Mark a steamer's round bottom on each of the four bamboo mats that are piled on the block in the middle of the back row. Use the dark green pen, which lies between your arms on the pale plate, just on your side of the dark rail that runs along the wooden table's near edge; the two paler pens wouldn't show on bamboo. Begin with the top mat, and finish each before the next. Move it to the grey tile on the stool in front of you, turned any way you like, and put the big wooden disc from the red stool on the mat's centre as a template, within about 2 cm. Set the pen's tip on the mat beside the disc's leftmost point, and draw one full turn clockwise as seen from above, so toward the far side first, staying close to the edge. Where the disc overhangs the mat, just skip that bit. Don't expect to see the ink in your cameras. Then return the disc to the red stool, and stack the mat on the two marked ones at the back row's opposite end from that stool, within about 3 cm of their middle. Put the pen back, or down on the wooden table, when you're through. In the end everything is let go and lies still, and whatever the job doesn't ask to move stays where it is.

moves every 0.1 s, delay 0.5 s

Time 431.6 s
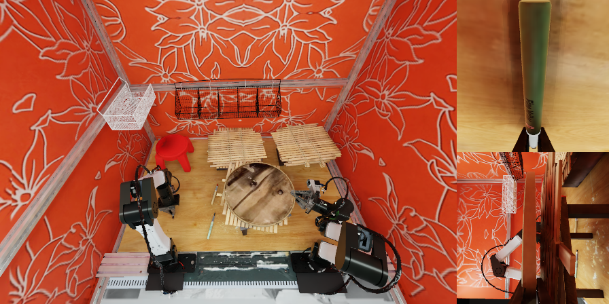C548 R561680350413497550498600502009 L423725346505596473598500519009

L500467497
L501478496
L501485497
L500487500
L500488503
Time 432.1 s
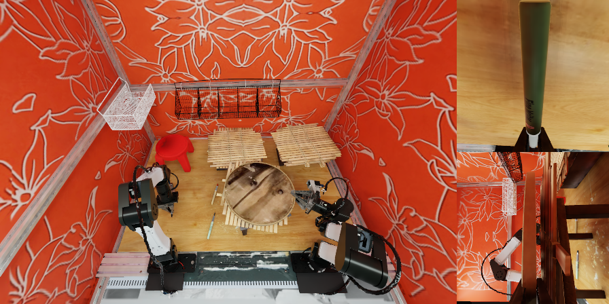C548 R561681351414497551497600499009 L423716346505596472598500519009

L499488504503500501492
L499489504504500501492
L499491504503500501492
L500494501
L500498500
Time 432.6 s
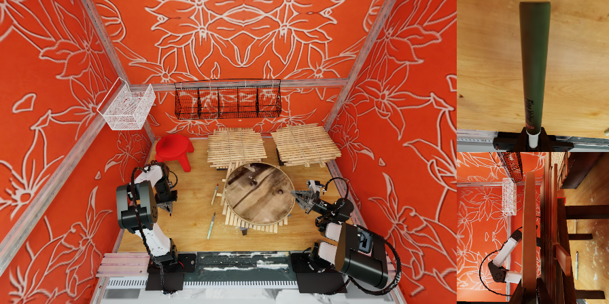C548 R561681351414497551497600500009 L423713344506595468598500519009

hold
hold
hold
R499500500503498498492 L505496501505502500492
R499500499506497497492 L511492502509504500492
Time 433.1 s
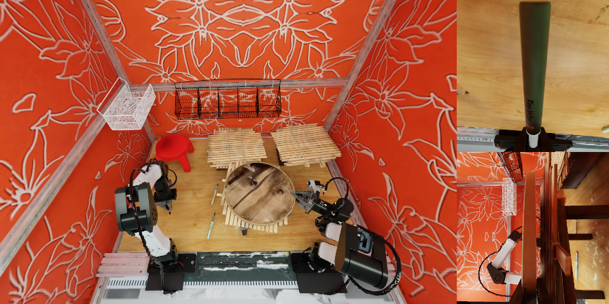C548 R561681351414497551497600500009 L423711345505596471598500519009

R499504500505497497492 L524483503519509500492
R499507500504497497492 L536478505527514499492
R499508500501497499492 L546473507536518497492
R499510500498498501492 L550470512541519494492
R499509500497498501492 L553469516543520490492
R498506498 L555467520544521488492
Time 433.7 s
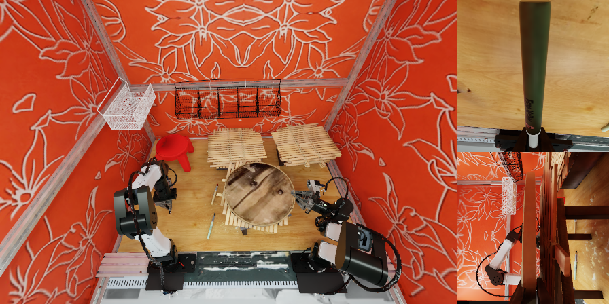C548 R561682351413498550498600501009 L425707345503598479599500516009

R498503497 L558464524545521486492
R498503497 L561459525546522483492
R498503497 L565452527546521480492
R498503497 L568446528547521477492
R498503497 L571440527545520475492
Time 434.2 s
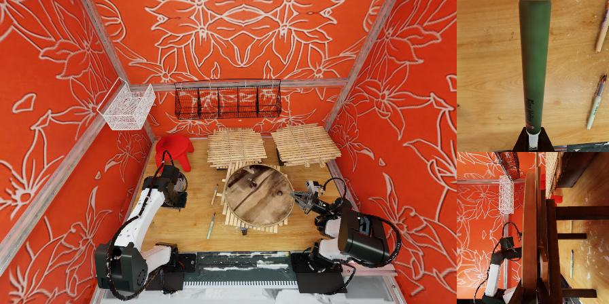C548 R561684352413498549498600500009 L443693344507596528599497486009

R498503497 L571435524545519473492
R498503498 L565436521540515473492
R498503498 L557439517536512473492
R498503498 L542451515529508476492
R499503498 L531463514523505480492
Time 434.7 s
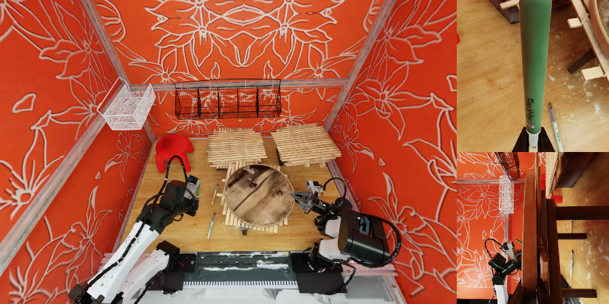C548 R561684352413498549498600500009 L465681345539567563588493453009

R499503499 L520479512517502485492
R499503499 L515490509514502488492
R499502499 L511491507512501489492
R500502499 L509488505511501490492
R500502499 L509480505511501491492
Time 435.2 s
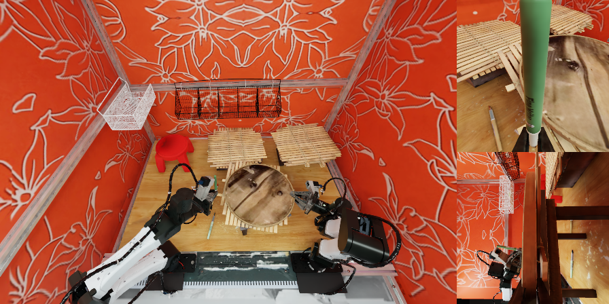C548 R561684352413498549498600500009 L483672348561536570577492437009

R500502499 L508477505511501491492
R499502499 L507477504510501492492
R499502499 L507480504509501493492
R499502499 L507481503508502493492
R500502499 L507481503508502493492
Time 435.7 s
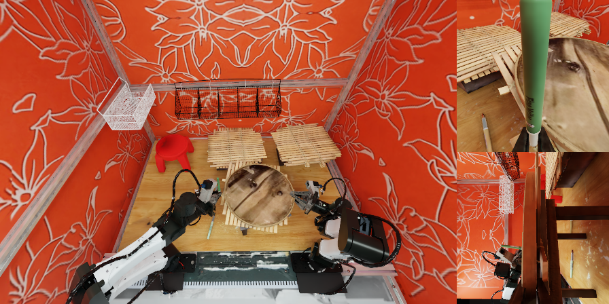C548 R561685352413498549498600500009 L485678349563533571577491436009

R500502499 L506482503508502494492
R500502499 L505483503507501494492
R499502499 L504484502506501495492
R499502499 L503486501505501496492
R499502499 L503490501504501497492
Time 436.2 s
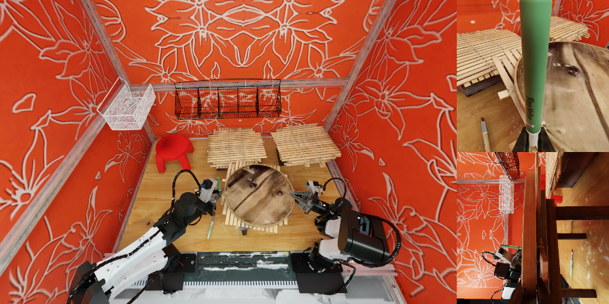C548 R561685352413498549498600500009 L486676350563530572577491436009

R499502499 L502494500503501498492
R500502499 L501497499
R500502499 L501501499
R500502499
R499502499
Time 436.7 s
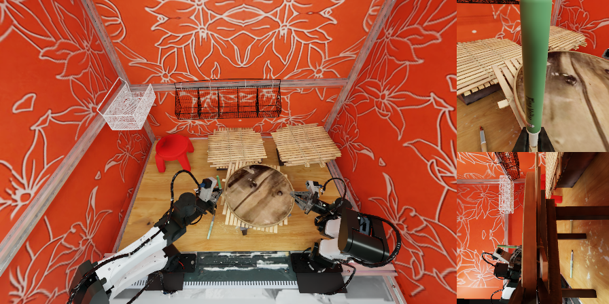C548 R561685352413498549498600500009 L487673351564523573576491436009

R499502499
R499502499
R499502499 L500502499
R499502499 L501503499501501500492
R500502499 L501507499
R500502499 L501509499
R500502499 L501510502500499499492
R499502499 L501510505499499500492
R499502499 L501502513499497499492
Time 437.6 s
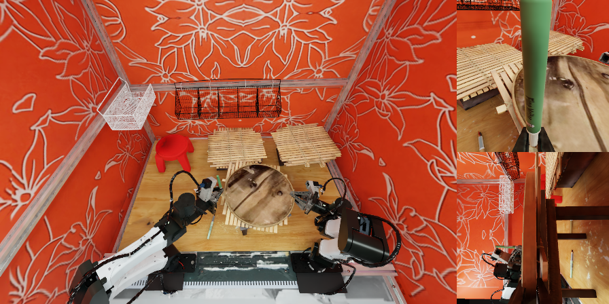C548 R561685352413498549498600500009 L487672351565522572575492435009

R499502499 L501495519499495498492
R499502499 L502493527498493498492
R500502499 L502492533497492498492
R500502499 L504492539497492498492
R499502499 L507493539497493498492
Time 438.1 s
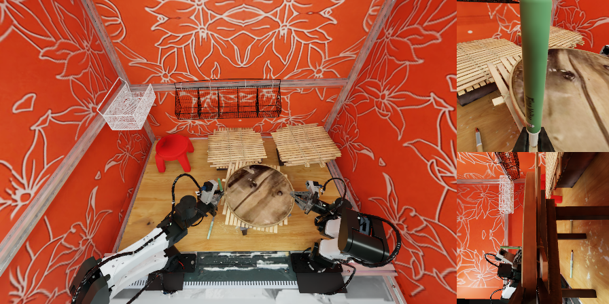C548 R561685352413498549498600500009 L488678351566523572575492434009

R499502498 L510497538495495499492
R499502498 L511500536494496500492
R499502498 L514504534493497501492
R499502498 L518508531493499502492
R498502498 L522510528492501503492
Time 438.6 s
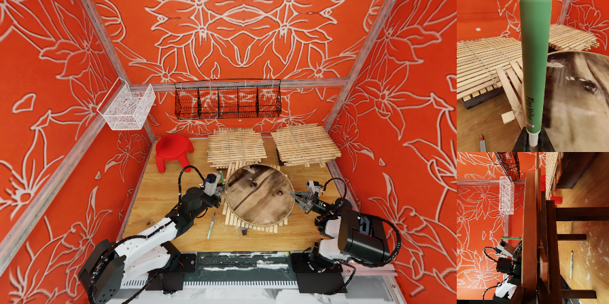C548 R562684352413498550498600501009 L490678363560526576580491440009

R498502498 L525512525491502504492
R498502498 L527513522491503505492
R498502498 L529515519490504505492
R498502499 L532516516490505506492
R498502499 L533517514490506506492
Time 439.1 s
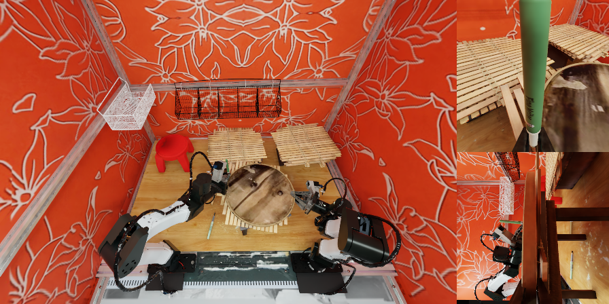C548 R562684352413498550498600501009 L496678377556529577582490444009

R499502498 L535518511490507506492
R499502499 L537518507491508506492
R498502499 L539519504492508507492
R498502499 L539520501492508507492
R499502499 L540521497492509507492
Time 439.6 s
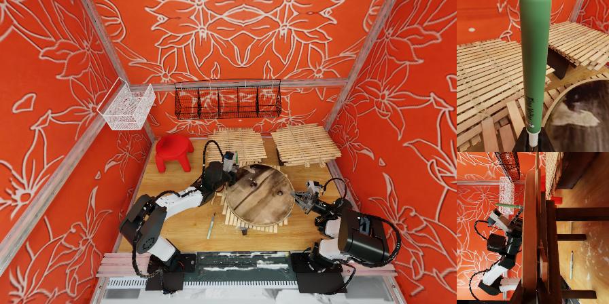C548 R562685352413498550498600501009 L507678388557534575581490442009

R499502499 L541522493492510507492
R499502499 L542523489493511507492
R499502499 L541524487493511508492
R499502499 L540525483493511508492
R499502499 L540526480493511508492
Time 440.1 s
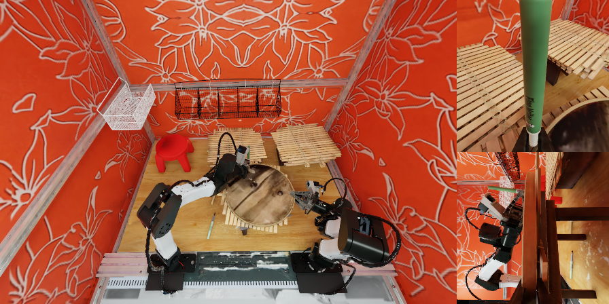C548 R562685352413498550498600501009 L521678393562536570577491437009

R499502500 L540527477493511509492
R499502500 L538528477493511509492
R499502500 L537529474493512509492
L536530472493513510492
R500502501 L534530469493513510492
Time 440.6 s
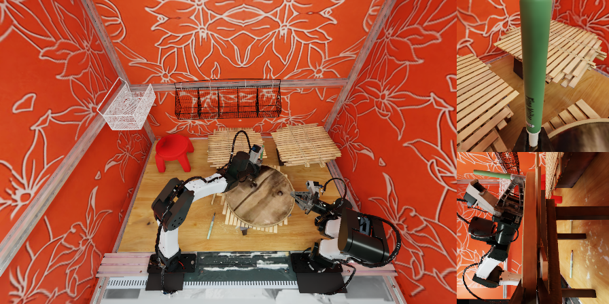C548 R561685351413498549498600501009 L537678392568536564571494429009

L530530470493512510492
L526530468494512510492
L525529466495513509492
L520512470497512507492
L514496474500510504492
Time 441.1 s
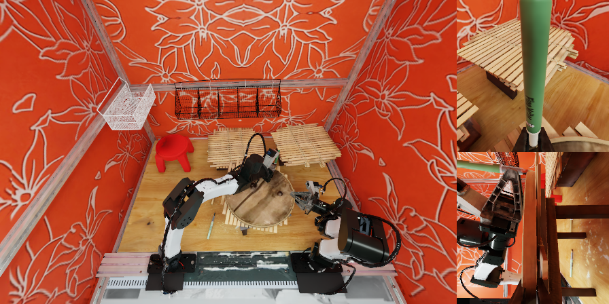C548 R561685351413498549498600500009 L553678384575536555560496420009

L508482485501506502492
L503468494503503499492
L500458500503500498492
L498448503503498498492
L496441500503498498492
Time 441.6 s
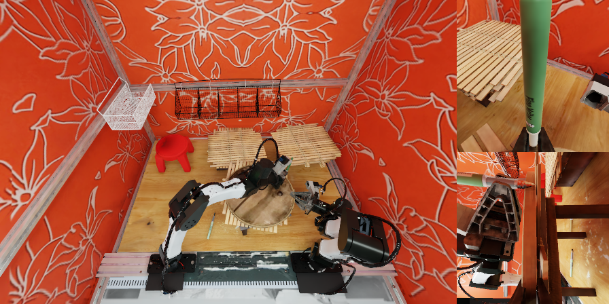C548 R561685351413498549498600500009 L563678373581537545549498413009

L493438498504498498492
L492454483502500499492
L492473470501502501492
L488487445502506502492
L482497427503509504492
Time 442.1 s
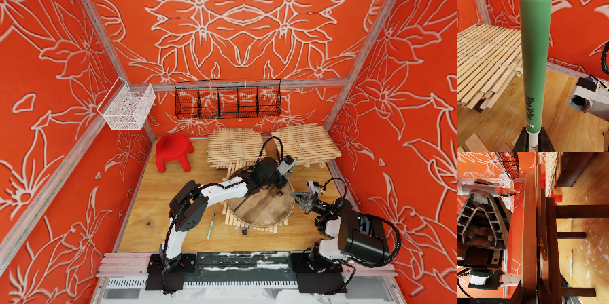C548 R561685351413498549498600500009 L565671372582537543546500411009

L478498416505511503492
L478487416507511499492
L479484429508510496492
L480484441508508494492
L485493464506505495492
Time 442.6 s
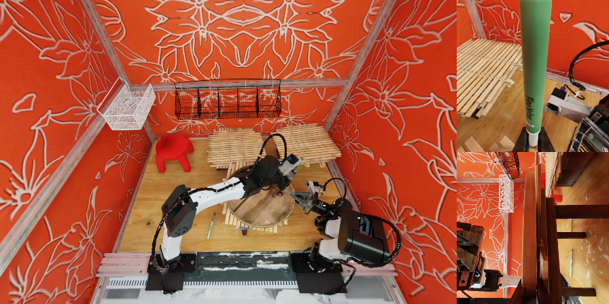C548 R561685351413498549498600500009 L563665356585538537539502408009

L490502479505502496492
L495508494503499496492
L496512502503497496492
L498506505502497496492
L500501506502497495492
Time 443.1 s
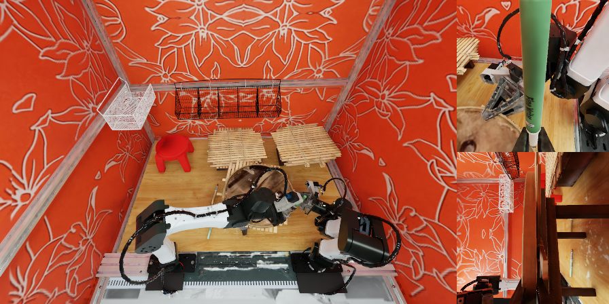C548 R561685351413498549498600500009 L555666323590537521520508402009

L501495506502497496492
L501496505501497497492
L501497505501497498492
L500499505
L500500505
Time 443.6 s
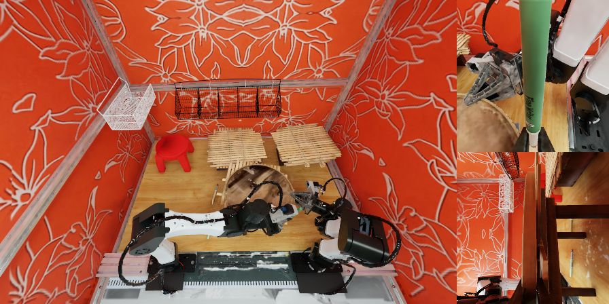C548 R561685351413498549498600500009 L554673320591536521518510402009

L500501504
L500500504
L500501503
L500501502
hold
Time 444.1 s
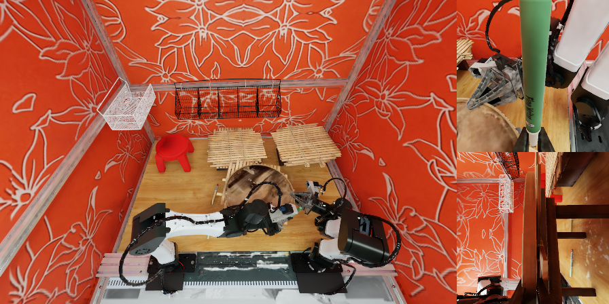C548 R561685351413498549498600500009 L554672321592533522519511402009

hold
hold
hold
hold
hold
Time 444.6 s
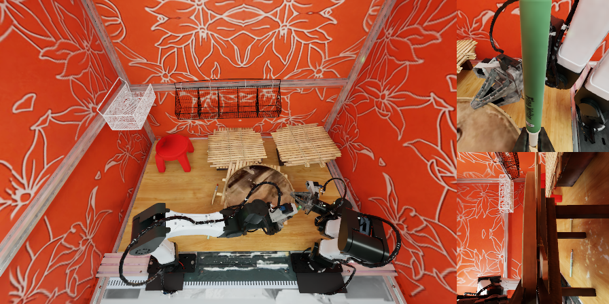C548 R561685351413498549498600500009 L554672322591533524521511403009

L500505499500500501492
L500510499500501502492
L499512498
L497512497
L492515495499501502492
L488517494499501504492
L481520491499501506492
L475523489499501508492
L466525486499502508492
L460526486499501509492
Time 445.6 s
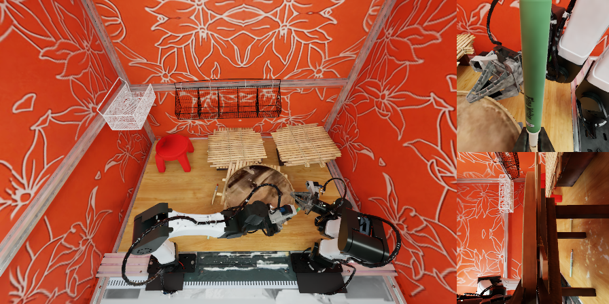C548 R561685351413498549498600500009 L553677321590536524521511403009

L456527488500500509492
L454527490500499509492
L453529496499497509492
L452530500499496509492
L451532504498494510492
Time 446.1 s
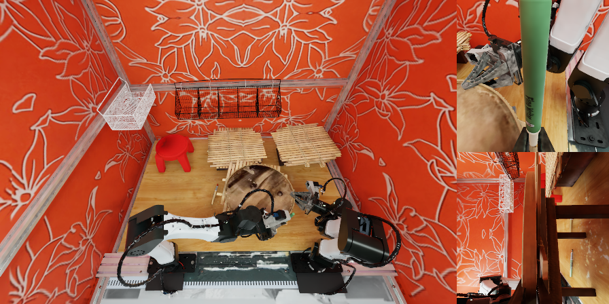C548 R561685351413498549498600500009 L546678317592533521519511402009

L451534506497494511492
L451535509497492511492
L451536512497491511492
L451537516496488511492
L451538516495488511492
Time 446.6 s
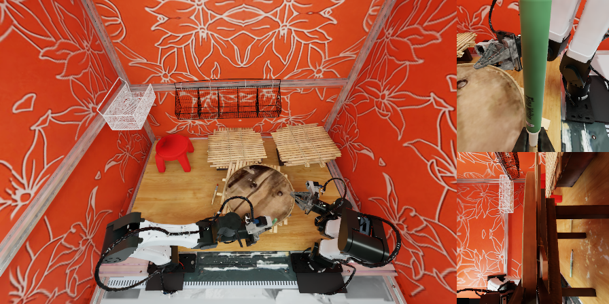C548 R561685351413498549498600500009 L531678313593529522520511403009

L453538518494487512492
L454538519493486512492
L456537522491484512492
L458535522491484511492
L462531524490483509492
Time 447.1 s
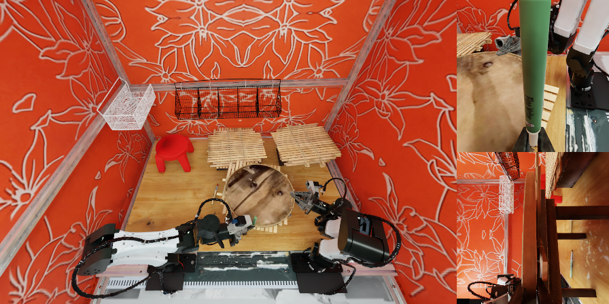C548 R561685351413498549498600500009 L515678316593524529527510404009

L465525525490483507492
R499502500 L471515528492483503492
L474505531493483500492
L478499532494484497492
L481492532495485495492
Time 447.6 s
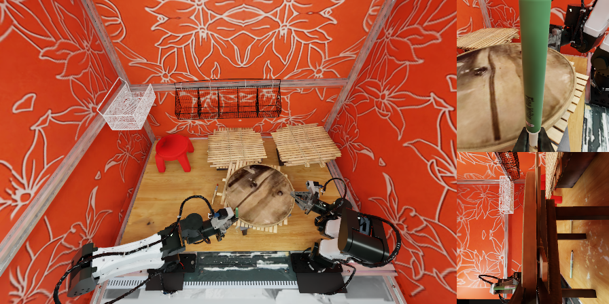C548 R561685351413498549498600500009 L501678325587522545545505411009

L486491533496487495492
L490489533497488494492
L495489534497489495492
L498489534497491495492
L501488531498493496492
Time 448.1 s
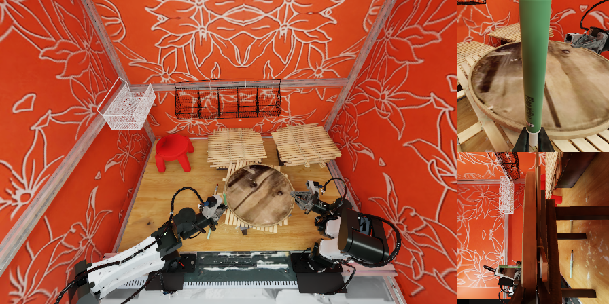C548 R561685351413498549498600501009 L491678338575522563565498424009

L502487528498495496492
L502484518498497498492
L500484511497499501492
L494481507498498502492
L488480506497497502492
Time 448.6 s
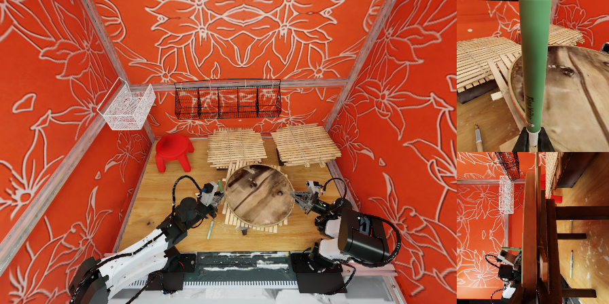C548 R561685351413498549498600501009 L488678352564524574577492436009

L472493506490493507492
L458504505484490512492
R499499500 L444522499474486517492
R500497500 L438540492466485520492
R500489501 L436554482457485520492
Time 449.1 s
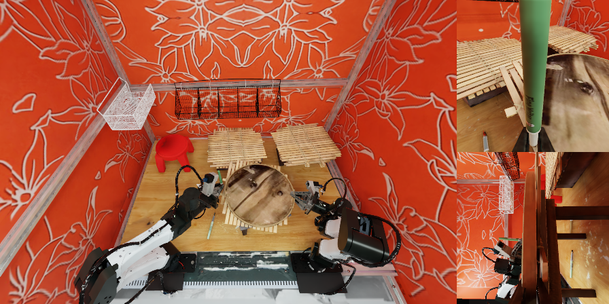C548 R561685351413498549498600500009 L486674359559526576580490441009

R500482501499499500492 L435561475451485519492
R500474501 L439560468447486516492
R502467503501500499492 L442557463446485514492
R503466507503501498492 L446550460446485510492
R504469509503503498492 L448545459446484507492
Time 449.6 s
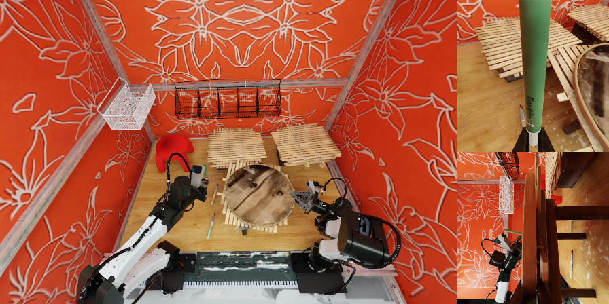C548 R561685351413498549498600500009 L465678363534554577593491465009

R505477510502503499492 L450539460448484505492
R505482510502503499492 L453535460449485503492
R505482510504503498492 L461528462456488501492
R505479510507503497492 L468523464461490499492
R505477510509503496492 L480518468472494499492
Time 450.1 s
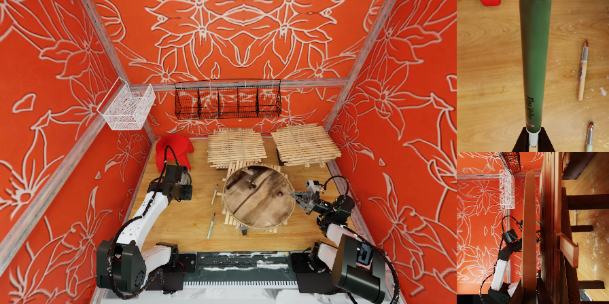C548 R560679349411499546498600498009 L440700358506594533600495497009

R505476509510503496492 L489515472479497498492
R504479508509503496492 L497510475485500499492
R502486505506502497492 L500507478488501499492
R501492502503501499492 L501503479490501499492
R501497501 L502501478490501498492
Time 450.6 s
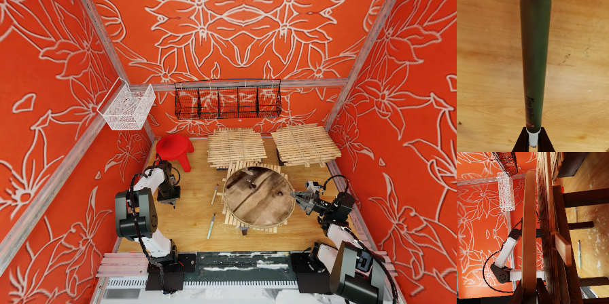C548 R560680349411500546496600492009 L423716353504599487598499519009

L502500477490501498492
L502499477489500498492
L502499476489500498492
L502499476489500498492
R500502500 L503498477490500498492
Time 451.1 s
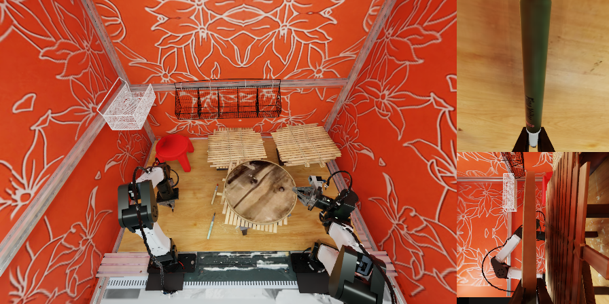C548 R561674351412499548500600500009 L422719353503598483598500519009

R500502500 L503497479491500499492
R500502499 L503497484492500499492
R500502499 L502497489494500499492
R499502499 L501498493497500500492
R499502499 L500498498
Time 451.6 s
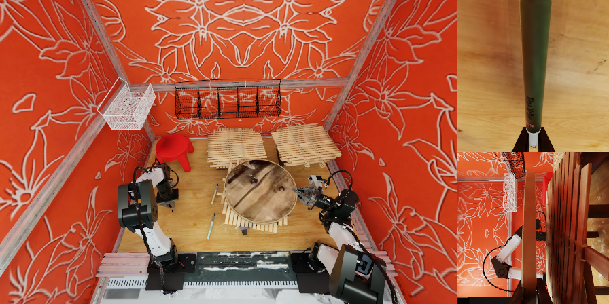C548 R561674351412499548499600500009 L422720351504598481598500519009

R499502499
hold
L500499502
L500499502
L500499502
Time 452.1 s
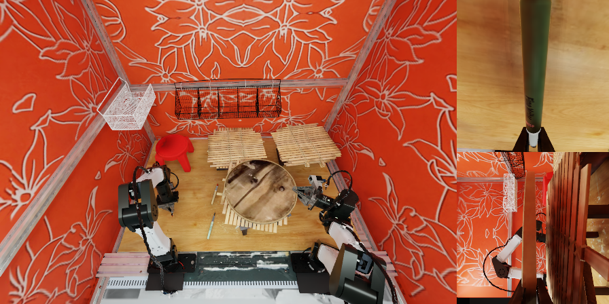C548 R561674351412499548499600500009 L423719347505596474598500519009

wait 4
R500498499501502500492 L499503504
R499496497500503500492 L499506506502500500492
R499492495501507500492 L499511506
R499489493500510500492 L499516505
R500492493497512501492 L500519502
R501495494494514503492 L501520499
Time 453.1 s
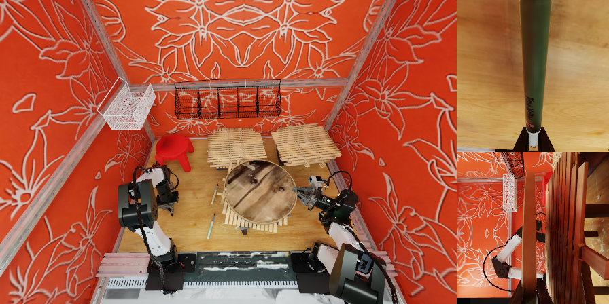C548 R561674351412499548499600499009 L423719347505596473598500519009

R503500498492513504492 L501516498
R504502501492512504492 L501512498
R504504504492509504492 L501508499499500499492
R503502504495507503492 L501507499
R502500503497504502492 L501506499498500499532
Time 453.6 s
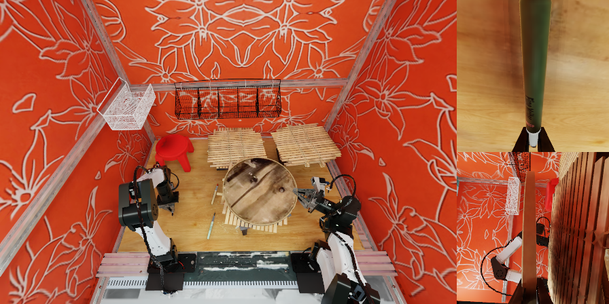C548 R559668345417498556503600508009 L422722348504597475598500519009

R502499502499503501492 L501506499498500499532
R501498502 L501506499498500499522
R501498501 L501505500
R500498501 L500503500
R500498501
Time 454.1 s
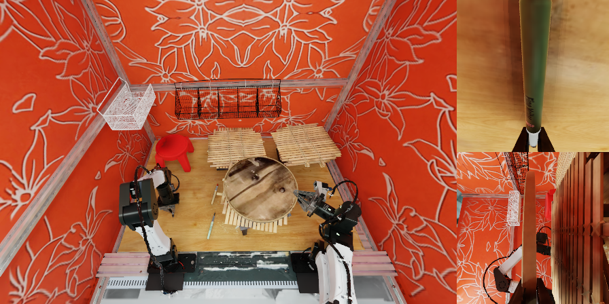C548 R560669345423499564500600502009 L423724347504597476598500519017

R500498500 L500496500
R500498500 L500491500
R500498500 L500479500
R500498500 L500468500
R500498500 L505457501505496499500
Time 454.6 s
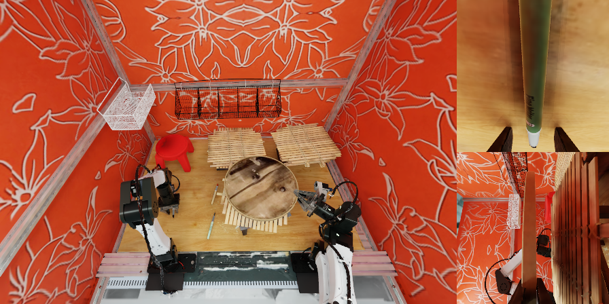C548 R561669346424499565499600501009 L423725347505596474598500519040

R500498500 L509452499509492497500
R500498500 L521454497515484492500
R500498500 L531460498520478487500
R500498500 L542466499524473480500
L549471500527470474500
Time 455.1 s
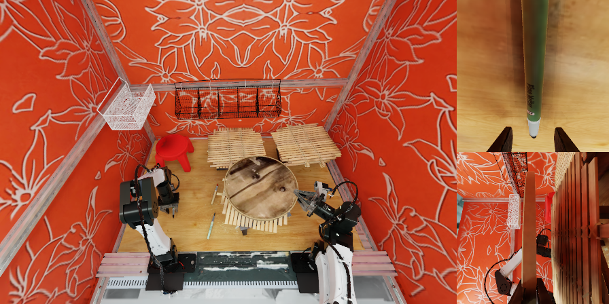C548 R561669346424499565499600501009 L422720348505597474598500519040

L553470507530471468506
L555467513532474464506
R500498500 L557461516533480459505
L559456517533486456500
L558449515532494453500
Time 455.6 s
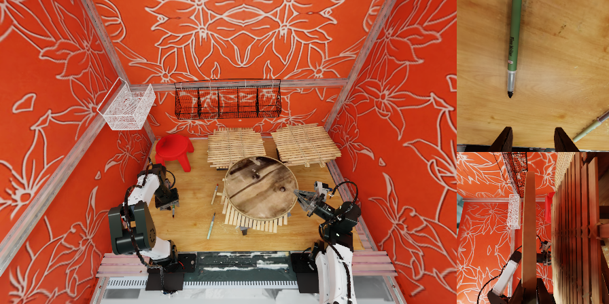C548 R561669346424499565499600501009 L432706345521598502589480540040

L558443513532501453500
L554439508529509455500
L551436503528516458500
L545435499526520463506
L540437494525523468506
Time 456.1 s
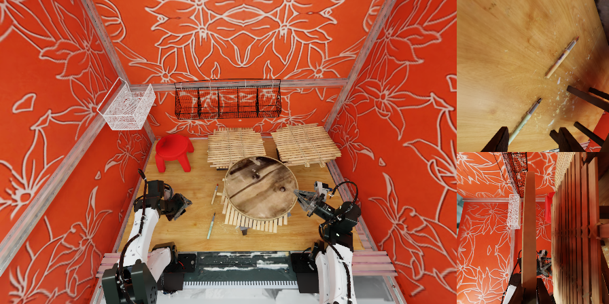C548 R561669346424499565499600501009 L451698344552573545557431546047

L535438489523524474505
L531440486522525479500
L527448486520522484500
L525456486518519488500
L522465489515514492500
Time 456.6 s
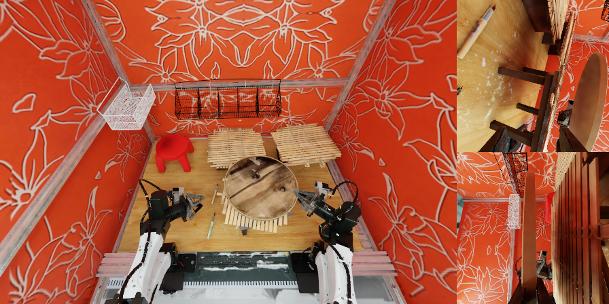C548 R561669346424499565499600501009 L468686344582528550519405523052

L521470493514510494500
L516475496513506496500
L512477499512502497500
L506479501512500497500
L503478501512499497500
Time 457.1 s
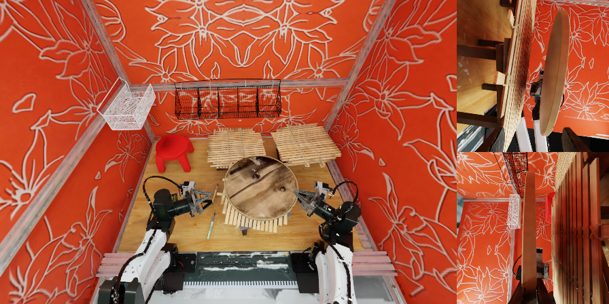C548 R561669346424498565499600501009 L479675342595507531504401510054

L501479502512499497500
L501481500511500498500
L502482500510500498500
L502482499510500498500
L501483499510500498500
